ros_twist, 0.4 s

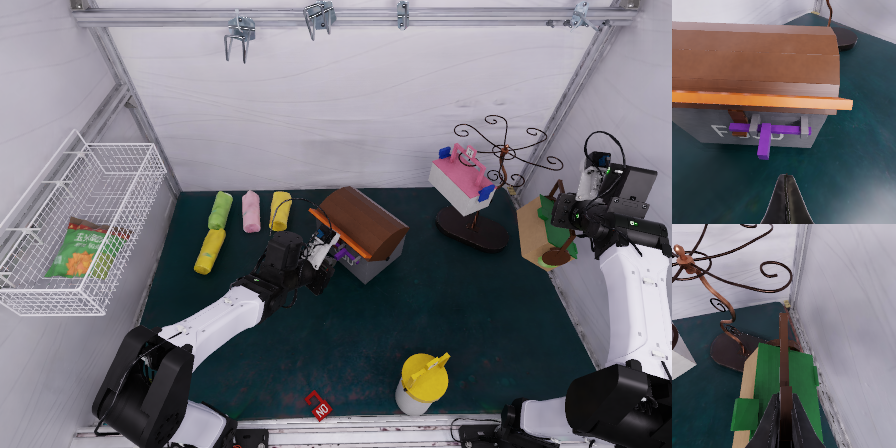R 383 -438 326, 79 -24 -56, -27 -96 3, 9. L 355 66 166, 59 -63 -50, -72 -69 1, 0. Camera -133 63 875, 65 -1 -76, -2 -100 0

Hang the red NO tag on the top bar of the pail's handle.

right_twist: {linear: {x: 0.013, y: -0.015, z: 0.068}, angular: {x: -0.02, y: -0.05, z: -0.01}}
right_gripper: {position: 0.000}
left_twist: {linear: {x: 0.000, y: 0.000, z: 0.000}, angular: {x: 0.00, y: 0.00, z: 0.00}}
left_gripper: {position: 0.000}
